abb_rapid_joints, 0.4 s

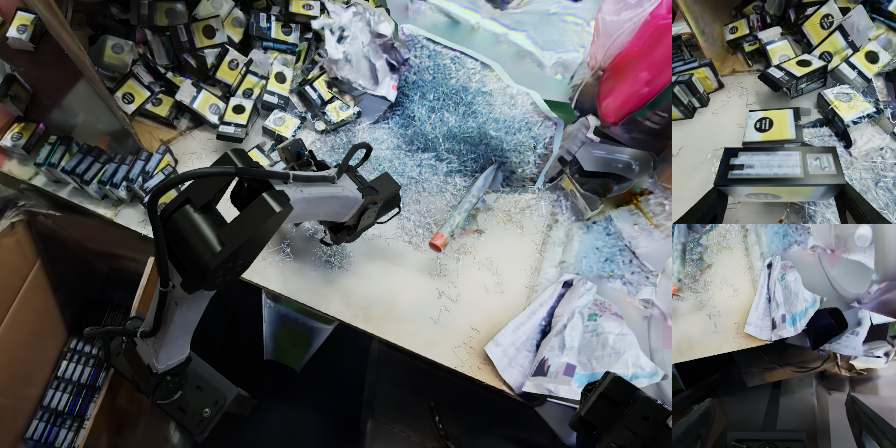R joints -14 77 98 -85 -6 -12, 272 -274 301, 45 2 -89, 1 -100 -2, 92. L joints -16 125 77 -54 -67 -97, 382 284 60, 18 91 -37, 97 -23 -8, 73. Camera 89 -42 800, 34 24 -91, 58 -81 0
T_ROB_R: MoveAbsJ [-13.7,77.1,97.9,-85.0,-6.5,-11.7], vmax, fine, tool0;
T_ROB_R: g_MoveTo 91.8;
T_ROB_L: MoveAbsJ [-16.1,124.5,76.8,-53.6,-67.2,-97.0], vmax, fine, tool0;
T_ROB_L: g_MoveTo 72.6;

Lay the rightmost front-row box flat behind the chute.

T_ROB_L: MoveAbsJ [-16.8,123.1,78.4,-54.7,-67.1,-98.9], vmax, fine, tool0;
T_ROB_L: g_MoveTo 68.6;
